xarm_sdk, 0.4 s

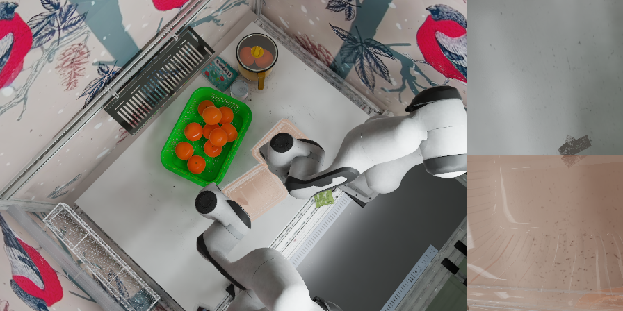R 198 -64 163, -22 11 -97, 95 -22 -24, 63. L 250 161 180, -21 -10 -97, 95 -25 -18, 64. Camera 211 190 1523, 12 -14 -98, -74 -67 1
right.set_servo_cartesian([198.2, -64.1, 163.1, -166.1, -3.1, 76.2])
right.set_gripper_position(684)
left.set_servo_cartesian([250.0, 160.6, 180.2, -169.7, 8.7, 76.9])
left.set_gripper_position(702)

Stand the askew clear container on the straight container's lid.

right.set_servo_cartesian([228.5, -143.4, 173.7, -168.0, -3.8, 80.7])
right.set_gripper_position(696)
left.set_servo_cartesian([260.4, 60.3, 174.3, -168.2, 9.9, 80.7])
left.set_gripper_position(699)
